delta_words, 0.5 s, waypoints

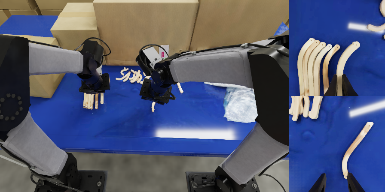R 27 504 373, -13 93 34, 95 21 -21, 37. L -185 521 427, -2 93 36, 99 -3 12, 9. Camera 562, 0 80 60, 100 1 0

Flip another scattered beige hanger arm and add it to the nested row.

R right 8 down 23 near 3 tipnear 1 ccw 1 tipright 13 open 1 L left 4 down 23 near 10 tipnear 3 tipleft 1 close 8
